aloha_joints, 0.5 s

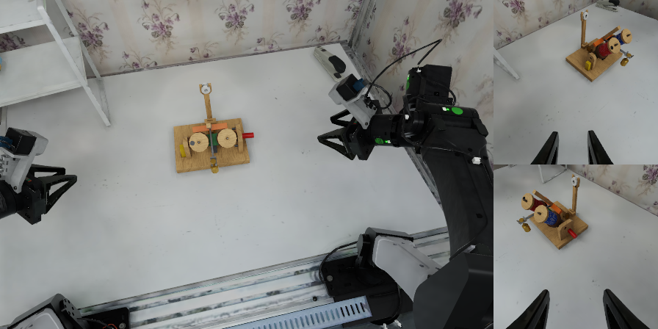R joints -21 55 48 -50 -48 -51, 248 -263 206, 61 56 -56, 70 -72 3, 55. L joints 21 55 47 -50 51 50, 245 259 206, 59 -60 -53, -71 -70 0, 29. Camera -115 -8 712, 52 -12 -84, -21 -98 0
[0.373, 0.963, 0.818, -0.870, 0.884, 0.878, 0.31, -0.363, 0.959, 0.831, -0.873, -0.838, -0.895, 0.59]

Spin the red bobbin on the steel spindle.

[0.373, 0.963, 0.818, -0.870, 0.884, 0.878, 0.31, -0.369, 0.965, 0.822, -0.865, -0.888, -0.879, 0.58]
